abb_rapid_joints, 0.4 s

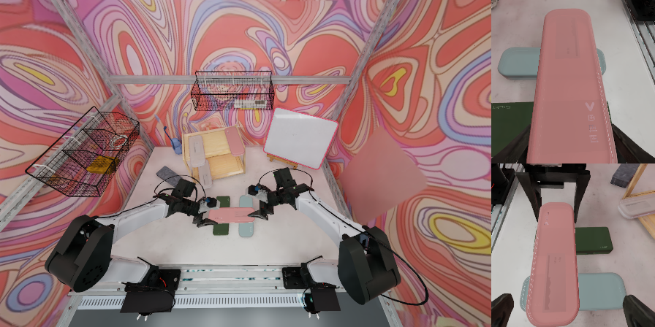R joints 19 81 51 -32 -48 -55, 248 -85 153, 5 81 -59, 100 -5 2, 92. L joints -23 86 43 -22 47 56, 229 72 91, -3 -79 -62, -100 2 3, 69. Camera -50 -58 795, 63 -1 -77, -1 -100 0
T_ROB_R: MoveAbsJ [19.3,80.6,50.9,-32.2,-48.4,-55.5], vmax, fine, tool0;
T_ROB_R: g_MoveTo 92.0;
T_ROB_L: MoveAbsJ [-23.2,86.3,43.3,-22.3,47.1,56.4], vmax, fine, tool0;
T_ROB_L: g_MoveTo 68.8;

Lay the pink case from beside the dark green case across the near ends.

T_ROB_R: MoveAbsJ [25.7,78.7,57.2,-20.4,-24.8,-18.0], vmax, fine, tool0;
T_ROB_R: g_MoveTo 93.0;
T_ROB_L: MoveAbsJ [-26.9,84.0,33.3,-11.1,43.5,50.9], vmax, fine, tool0;
T_ROB_L: g_MoveTo 27.9;
